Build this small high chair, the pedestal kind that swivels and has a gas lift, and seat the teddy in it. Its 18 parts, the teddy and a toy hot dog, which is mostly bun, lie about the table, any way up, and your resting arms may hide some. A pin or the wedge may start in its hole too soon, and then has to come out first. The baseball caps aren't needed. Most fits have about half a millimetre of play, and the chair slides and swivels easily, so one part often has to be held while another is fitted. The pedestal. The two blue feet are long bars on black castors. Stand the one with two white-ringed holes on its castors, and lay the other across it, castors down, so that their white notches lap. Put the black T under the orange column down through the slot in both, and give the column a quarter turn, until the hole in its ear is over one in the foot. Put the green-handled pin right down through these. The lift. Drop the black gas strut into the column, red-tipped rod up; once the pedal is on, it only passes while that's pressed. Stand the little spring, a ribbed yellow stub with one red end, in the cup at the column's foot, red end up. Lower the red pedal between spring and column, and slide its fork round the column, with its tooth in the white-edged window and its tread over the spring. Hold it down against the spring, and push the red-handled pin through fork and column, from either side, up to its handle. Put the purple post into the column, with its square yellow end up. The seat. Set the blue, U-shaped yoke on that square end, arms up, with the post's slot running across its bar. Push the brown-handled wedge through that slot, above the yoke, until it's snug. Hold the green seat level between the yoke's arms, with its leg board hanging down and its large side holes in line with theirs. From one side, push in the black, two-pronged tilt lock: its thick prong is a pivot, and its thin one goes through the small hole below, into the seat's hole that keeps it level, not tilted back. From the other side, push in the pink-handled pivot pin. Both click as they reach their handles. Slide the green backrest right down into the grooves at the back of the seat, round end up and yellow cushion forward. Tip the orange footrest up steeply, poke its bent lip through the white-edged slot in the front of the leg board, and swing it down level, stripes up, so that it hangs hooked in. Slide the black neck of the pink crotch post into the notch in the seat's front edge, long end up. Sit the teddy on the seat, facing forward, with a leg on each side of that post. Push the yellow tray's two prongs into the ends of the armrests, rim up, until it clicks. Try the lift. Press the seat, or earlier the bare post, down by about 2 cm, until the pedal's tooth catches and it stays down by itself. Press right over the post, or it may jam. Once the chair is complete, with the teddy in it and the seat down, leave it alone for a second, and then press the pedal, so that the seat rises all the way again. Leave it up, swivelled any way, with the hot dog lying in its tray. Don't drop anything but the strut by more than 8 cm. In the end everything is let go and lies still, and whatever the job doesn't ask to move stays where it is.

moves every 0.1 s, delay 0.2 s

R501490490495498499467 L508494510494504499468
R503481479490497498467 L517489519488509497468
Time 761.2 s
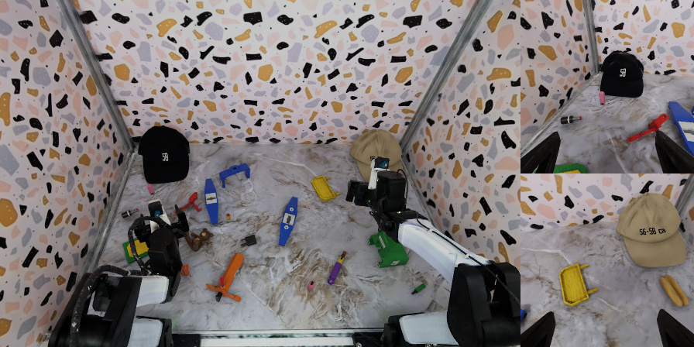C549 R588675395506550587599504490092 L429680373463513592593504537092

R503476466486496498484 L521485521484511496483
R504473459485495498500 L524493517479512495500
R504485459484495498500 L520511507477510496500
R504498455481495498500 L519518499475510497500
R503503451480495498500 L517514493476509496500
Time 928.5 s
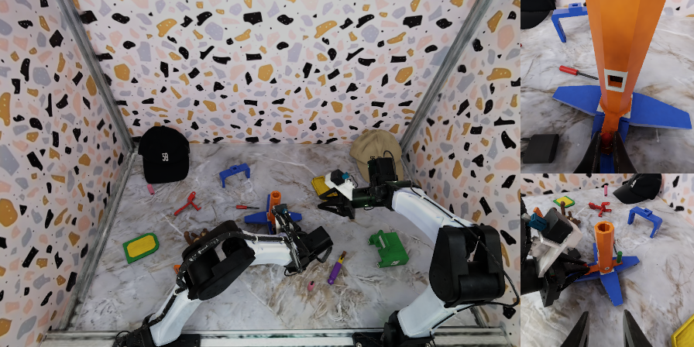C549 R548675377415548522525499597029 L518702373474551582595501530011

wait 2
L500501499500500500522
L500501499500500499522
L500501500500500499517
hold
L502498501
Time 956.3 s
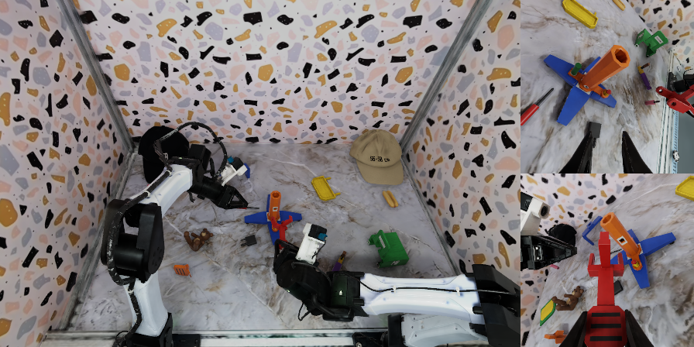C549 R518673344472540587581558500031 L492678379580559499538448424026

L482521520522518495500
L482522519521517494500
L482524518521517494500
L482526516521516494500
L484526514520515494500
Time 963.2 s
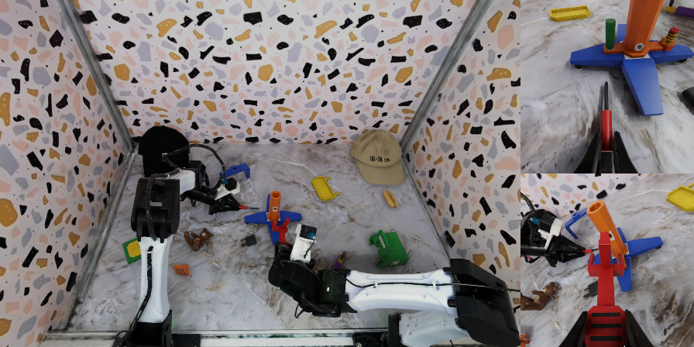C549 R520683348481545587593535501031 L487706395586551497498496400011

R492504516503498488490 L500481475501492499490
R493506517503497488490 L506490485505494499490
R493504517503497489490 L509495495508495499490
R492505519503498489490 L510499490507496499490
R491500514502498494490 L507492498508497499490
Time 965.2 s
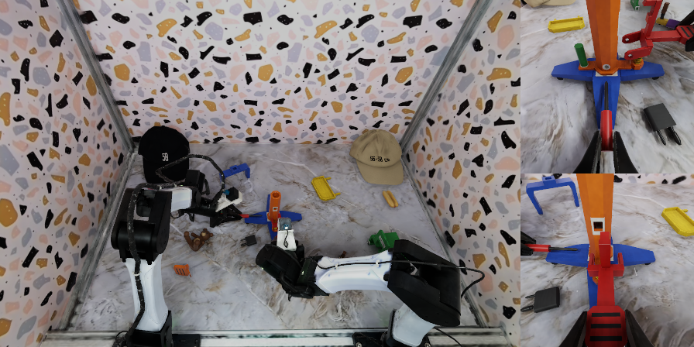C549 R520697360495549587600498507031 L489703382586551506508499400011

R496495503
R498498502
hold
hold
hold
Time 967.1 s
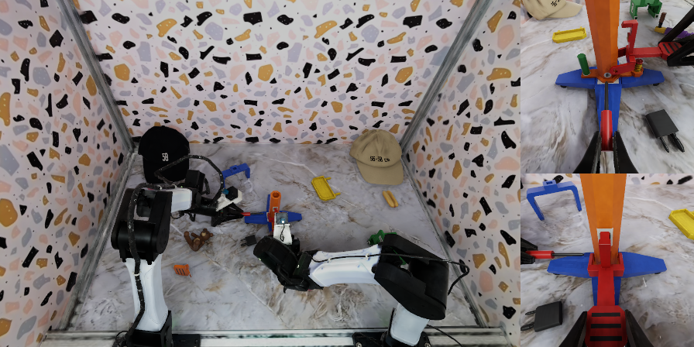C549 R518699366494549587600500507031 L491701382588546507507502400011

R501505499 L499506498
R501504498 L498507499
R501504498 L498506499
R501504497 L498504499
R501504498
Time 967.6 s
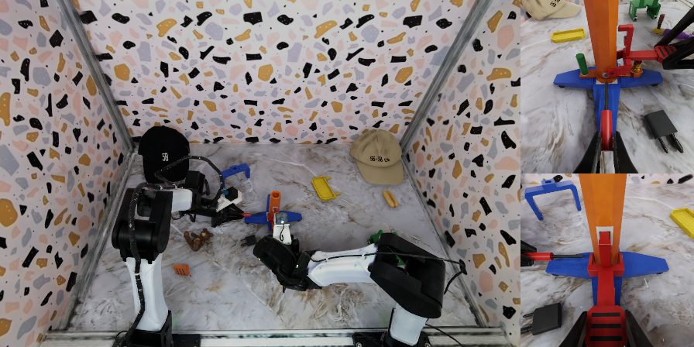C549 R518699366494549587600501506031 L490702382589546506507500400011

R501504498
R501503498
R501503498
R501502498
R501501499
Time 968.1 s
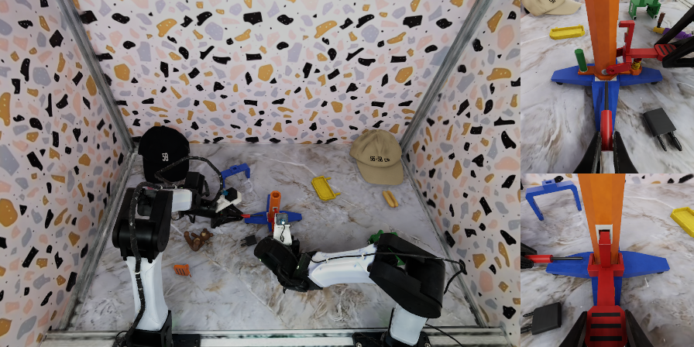C549 R518700366493548587600501507031 L490703381589546506507499400011

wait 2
R500501502 L503500501
R499501505 L506500501500501500490
R498501507499501499490 L507500502
R498499509 L508500503
R498500509 L506499504
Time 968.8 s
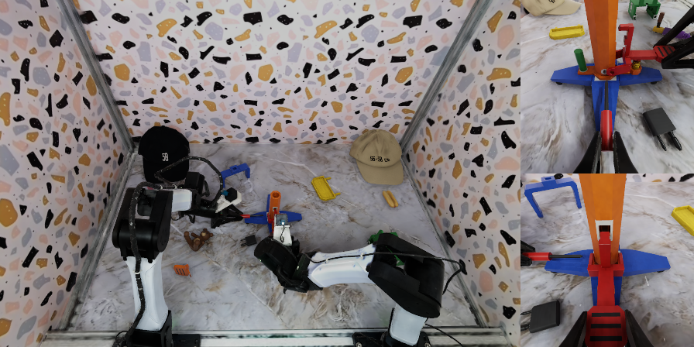C549 R518701367494549587600501507031 L490703381589546505507498400011

R498503507 L506498504
R498503505 L505498504
R498502504 L505498504
R498500504 L505498503
R498500504 L505498503
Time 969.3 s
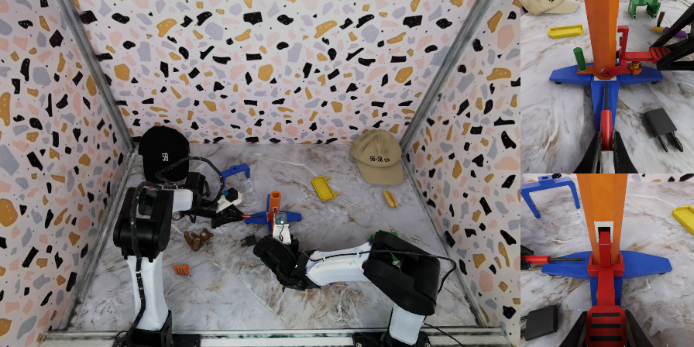C549 R518702368494548587600500506031 L490703381589546505507498400011

R499500504 L504498503
R499500504 L502498503
R499501503 L500499502
hold
hold
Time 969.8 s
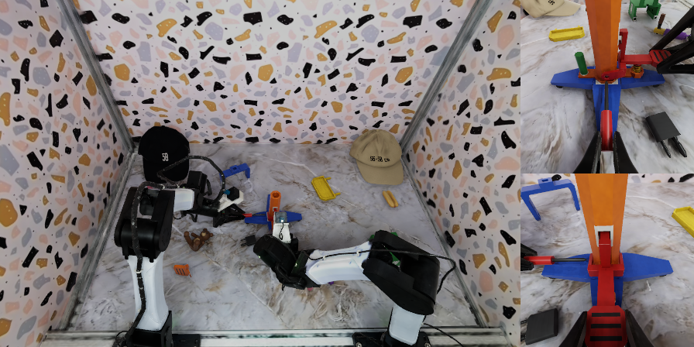C549 R518701369494548587600501506031 L492703382589545505506499400011

hold
R500501500
hold
hold
R501501500499501499490
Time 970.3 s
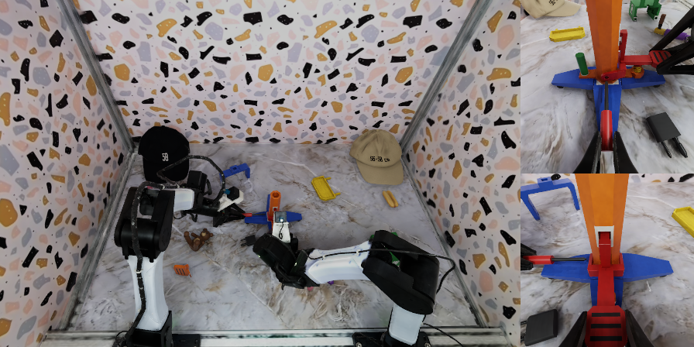C549 R518701369495549587600500506031 L492703382589545505506499400011

hold
hold
hold
hold
L501502500500501500490
L503502501
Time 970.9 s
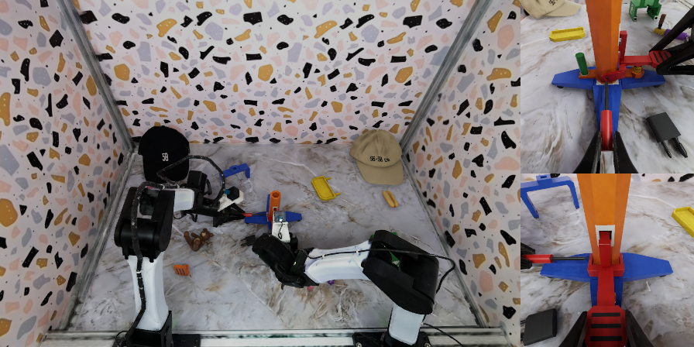C549 R518701369495550587600499506031 L492703382589545505506499400011

L503501501
L503500500
L502498500
L501498501
L501498501
L501498501
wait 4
L502500500
L503500500500501499490
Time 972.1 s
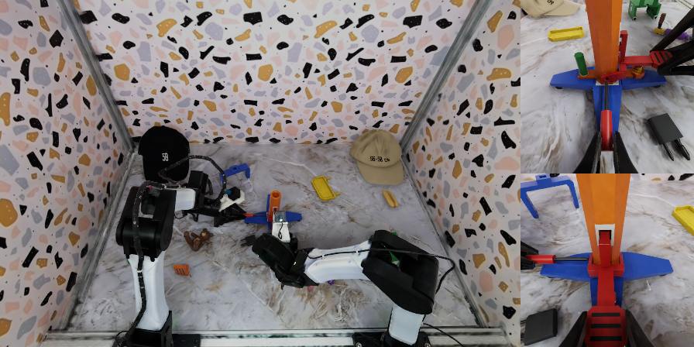C549 R518702369495550587600500505031 L493703382589545504505499400011

L503500500
L502500501
hold
hold
hold
L502500499
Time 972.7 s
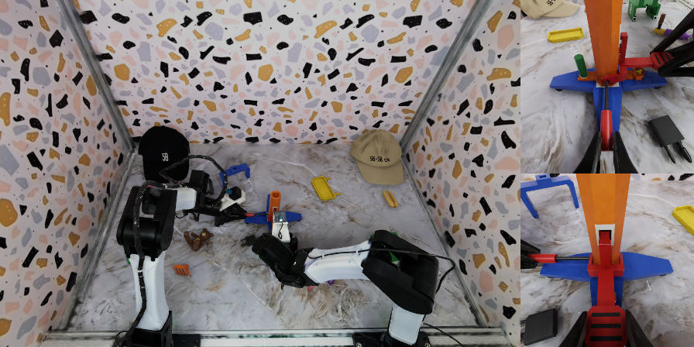C549 R518702369495550587600500505031 L493703383589545504505499400011

L504500499
L504499499
L502500500
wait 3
L504499501
L507499501499499500490
L511500501
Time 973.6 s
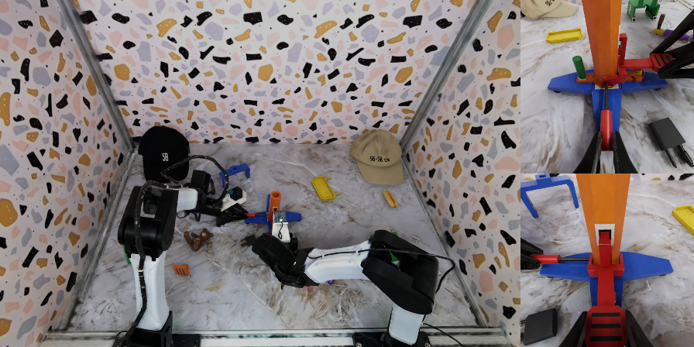C549 R518702369495550587600500505031 L494703383589545504505499400011

L512500502
L513500502
L515500502
L515500502
L513500501
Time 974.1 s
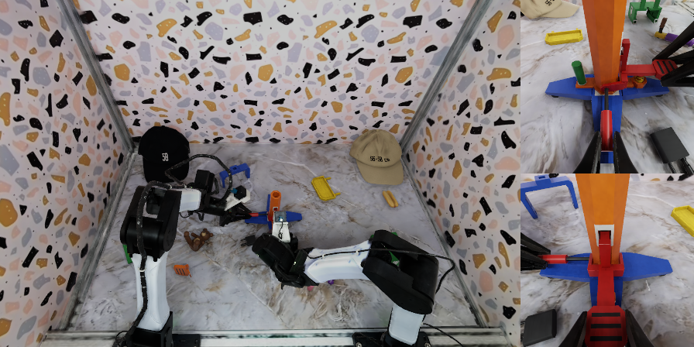C549 R518701369496549587600500505031 L498703383589545504505498400011

L513500501
L513500501
L511500501
L511500501
L511500501503500500490
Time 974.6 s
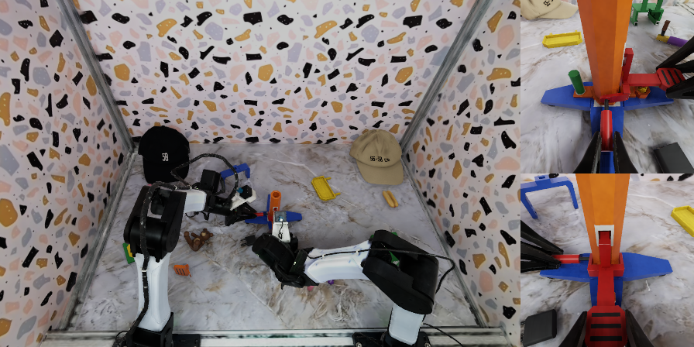C549 R518701369496549587600500505031 L502703383589545503505497400011

L511500501503500500490
L509500500503500500490
L505500500
L504500500
L503500500
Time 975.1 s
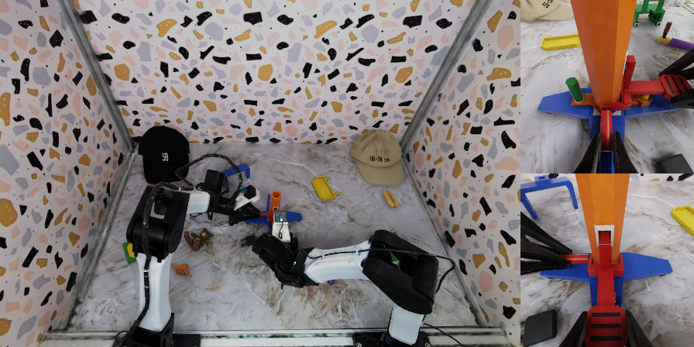C549 R518701369496549587600500505031 L505703383589545504505497400011

L503500500
L502500500
hold
hold
hold
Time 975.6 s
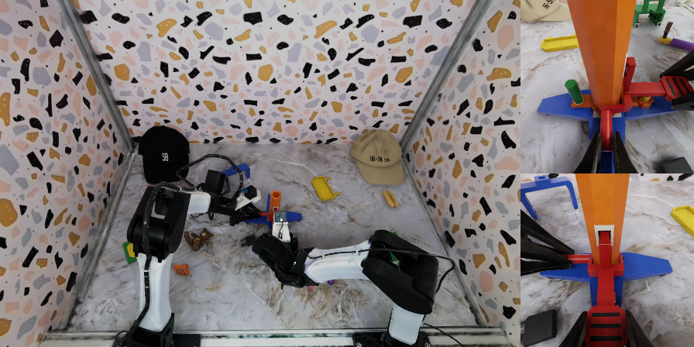C549 R518701369496549587600500505031 L505703383589545504505499400011

hold
hold
R500500500500500500521
R500500500500499500521
R500499500501500500515
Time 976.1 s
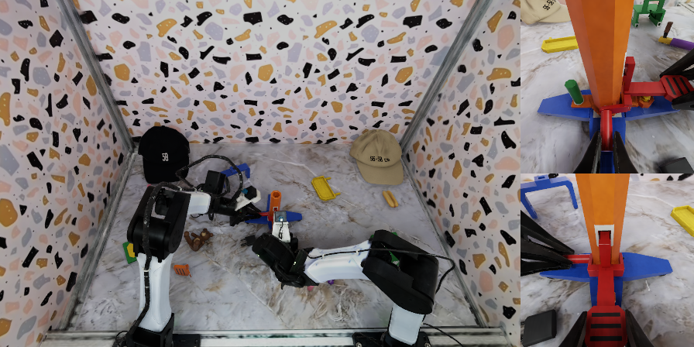C549 R518702369495550586600500505036 L505703383589544504505499400011

R500495501
R501495502502501501500
R501495502502501501500
R500495502 L500500500500500501522
R500495502502501501500 L500500500500500501522
R500495502502501501500 L500500500500500501517
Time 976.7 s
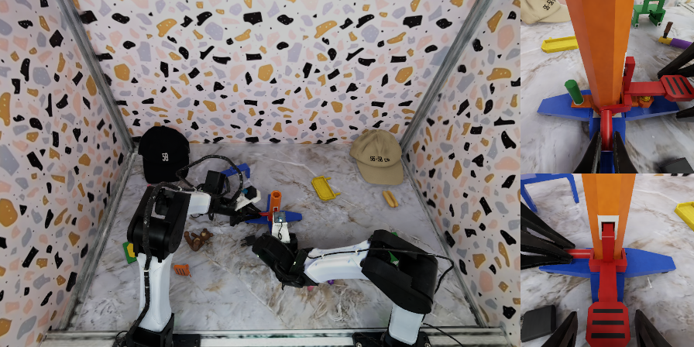C549 R518703368495552586600499507051 L505703383589545504505499400014

R500495502 L497498501
R501496501 L496498502
R500497501 L497498501
R501493490500501502500 L486491500
R502490479 L475484499
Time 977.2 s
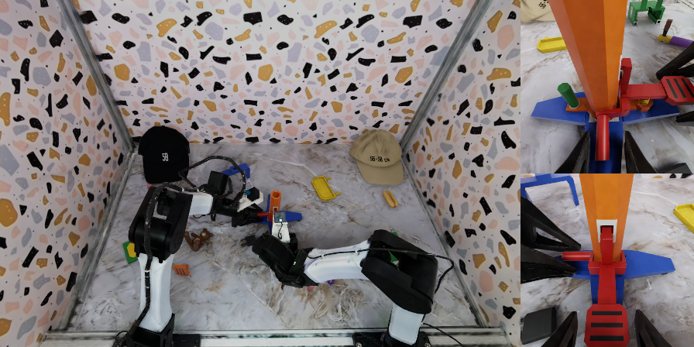C549 R518702369495550586600499506051 L507704382589546504504500400031

R512478473494504505500 L468466498498496500500
R520468472489506507500 L467450495498493500500
R529471480485509507500 L473446491497492500500
R532483486482509506500 L477452487496491501500
R531496489480508504500 L479467485493491501500
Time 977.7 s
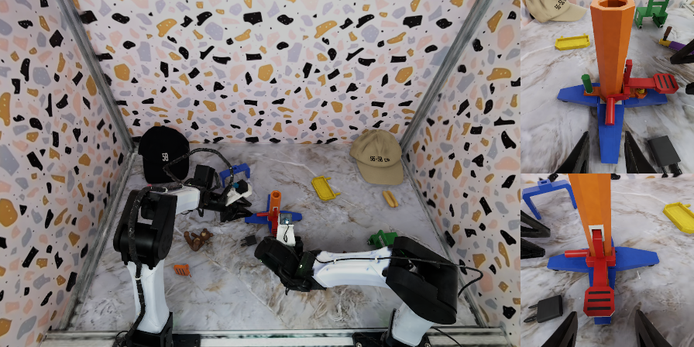C549 R522693362496553585600506501051 L496690384588546511512501401031

R533502489479508503500 L479476482492490501500
R532499487478508504500 L478476481493490501500
R525496488481506505500 L481479484494491501500
R527494487480507506473 L488488490496494501500
R530495485478508506473 L495500494495497501500
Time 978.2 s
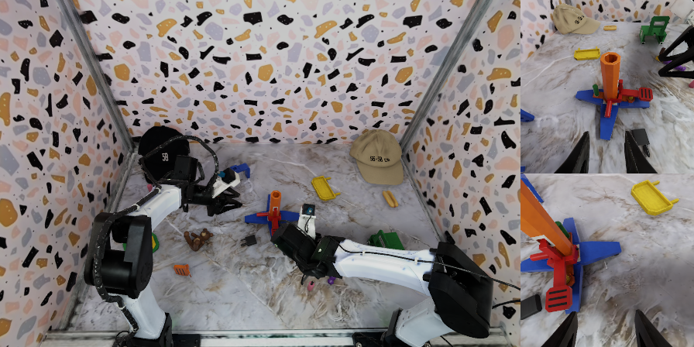C549 R536691361504569572599509486051 L488674379586547521524501403031

R534494483475509506486 L498509496494498501500
R535493481474509507500 L498509497495499500500
R533493477473508507500 L499508498496499500500
R531493474472507508500 L499508498496499500500
R527491473471505508500 L499506499497499500500
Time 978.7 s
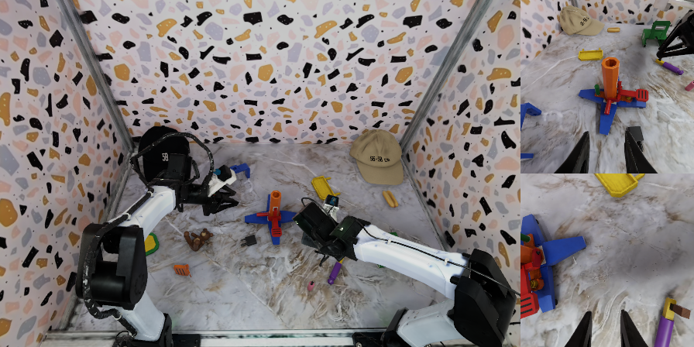C549 R551689359508584553595510470025 L487672377585548522526500403031

R525489472471504509500 L499505500
R521487472471502510500 L499503501
R518487471471501511500 L499503501
R514487473471500513500 L499503501
R512489475471499513500 L500503500
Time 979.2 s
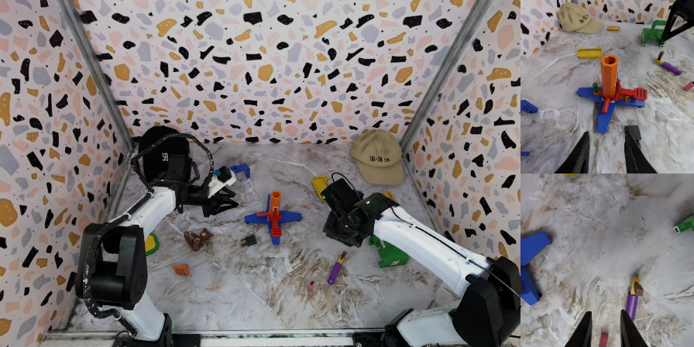C549 R563685355502596528589511456025 L486673377585548522527498404031

R509492480470497514500 L500502500
R506493483471496516500
R504497488472496517500
R503501491472496517500
R500509493472497515500
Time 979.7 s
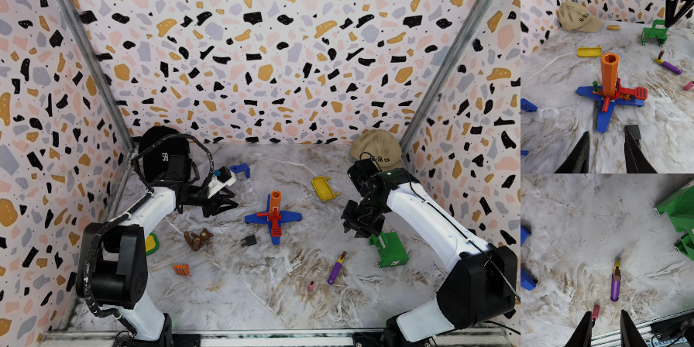C549 R572683355488599498586509449025 L486674377585549522527497404031

R498514494474498513500
R495512491478498511500
R493508489482499509500
R493505489485500507500
R493504489486501506500
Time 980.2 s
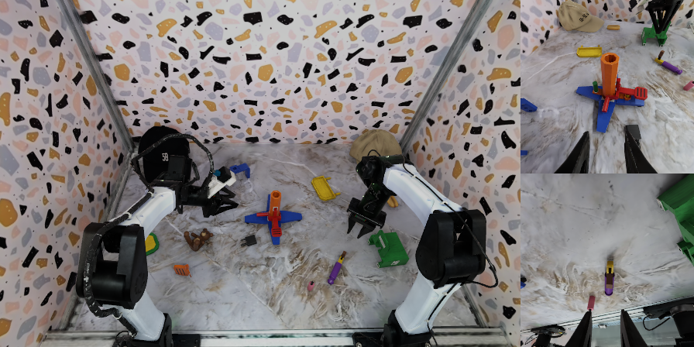C549 R574691356480595477585505448025 L486674377585549522527497404031

R493503489487501505500
R494502489487501505500
R494501490488502505500
R494501490488502505500
R494500490488502504500
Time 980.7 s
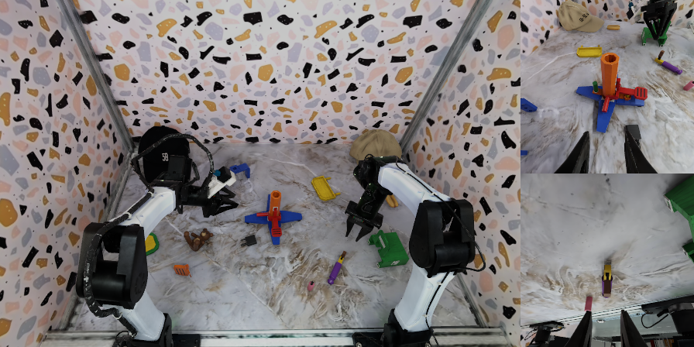C549 R574695356479593469586502448025 L486674377585549522527497404031

R493498490489502504500
R493495489490502504500
R493493489491502504500
R493492489492502505500
R493492489492502505500
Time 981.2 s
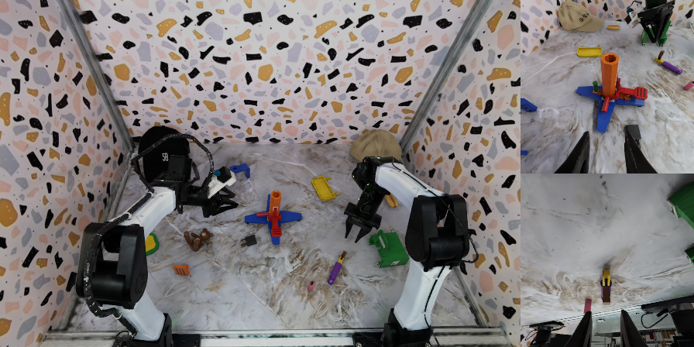C549 R575698356479592466585500448025 L486674377585549522527497404031

R493492489492502505500
R494493489492501504500
R496495490494501502500
R498496492495500501500
R499498495
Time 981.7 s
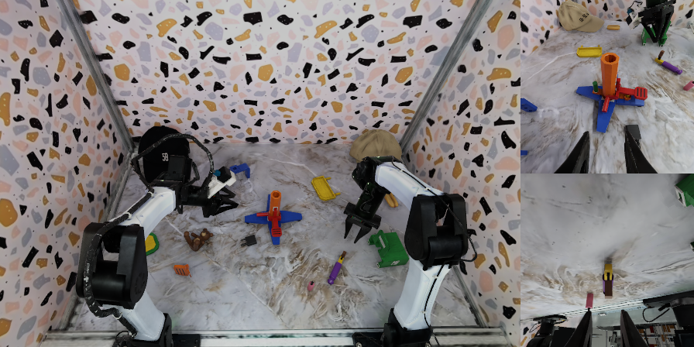C549 R573696355475589462585501447025 L486674377585549522527497404031

R500499498
hold
hold
hold
R497509497502500500500
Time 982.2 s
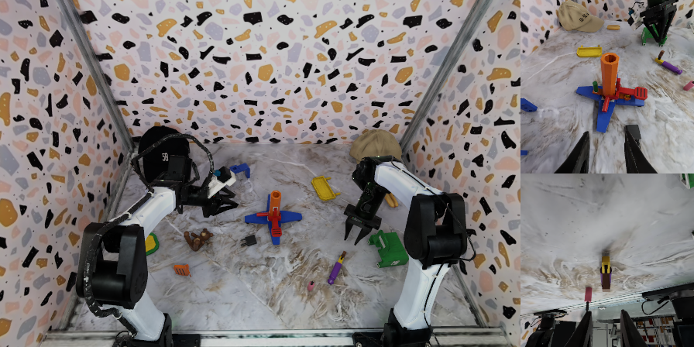C549 R573696352474587458585499447025 L486674377585549522527497404031

R494517494
R494518494
R494516496503501501500
R493514499505501501500
R494514497504501501500
R494512498505501501500
R494507500505501501500
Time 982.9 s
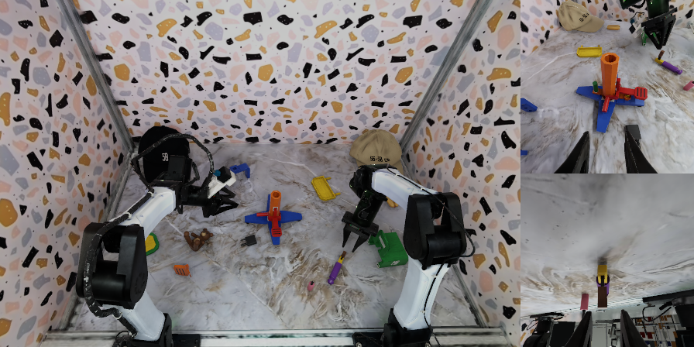C549 R572703349474586456585499447025 L486674377585549522527497404031

R495506500505501501500
R495505499505501500500
R496506497504501500500
R495505497504501500500
R496502500505501500500
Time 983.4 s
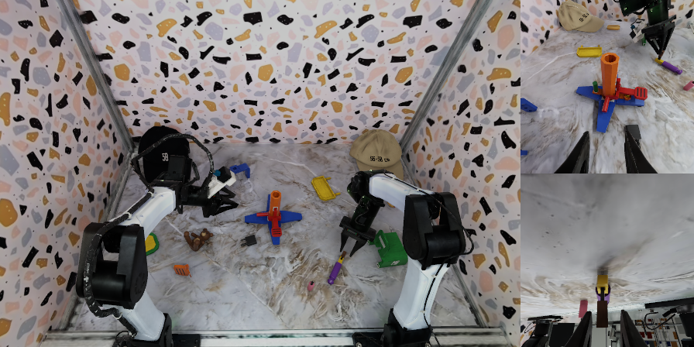C549 R571706348474586456585499447025 L486674377585549522527497404031

R497500501505501500500
R497498502505501500500
R498498501504501500500
R498498501504501500500
R498498501504501500500
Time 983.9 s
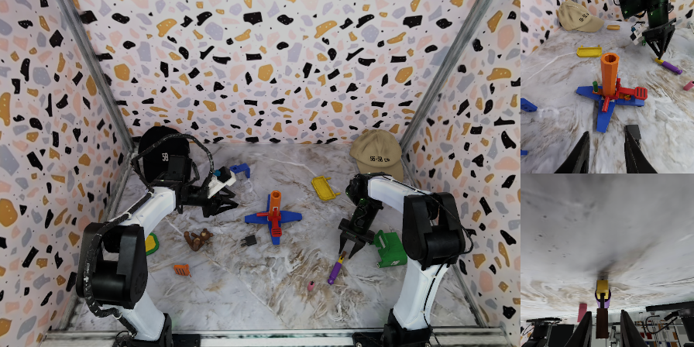C549 R570707347474586457585500447025 L486674377585549522527497404031

R498498501503501500500
R498499501
hold
hold
hold
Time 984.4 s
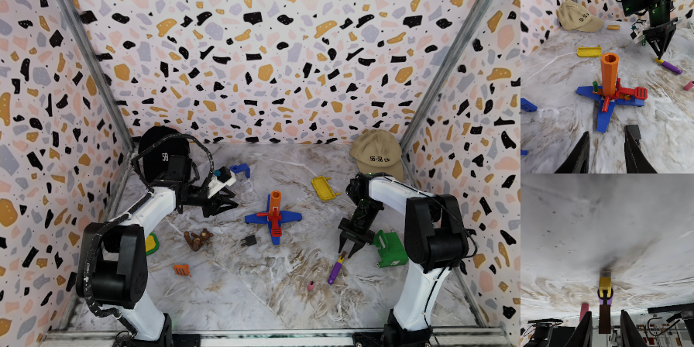C549 R570707348473588460585501447025 L486674377585549522527497404031

hold
hold
R500500499500500500475
R500500499500500500475
R500500500500500500492
R501500500500500500492
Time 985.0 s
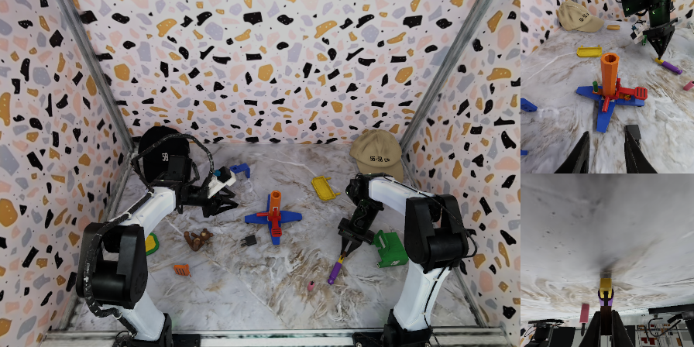C549 R570707348473588460584501446009 L486674377585549522527497404031

R500500500500500500492
R500500500
R500500500
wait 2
R501494500
R501488501
R501483501
R502478501
R502481501
R502487500
R502492498
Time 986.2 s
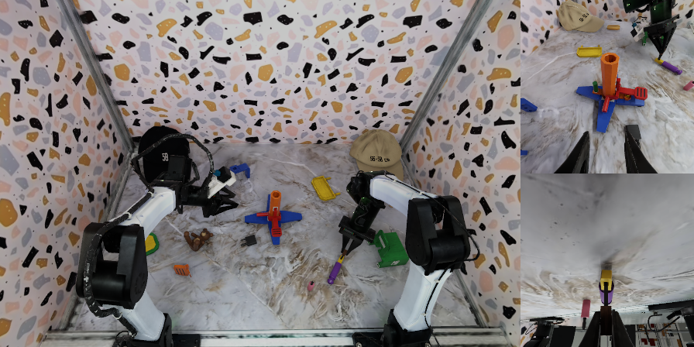C549 R569703348473588461584502446009 L486674377585549522527497404031

R502494499
R502494500
R502495500
R502496500
R501497500
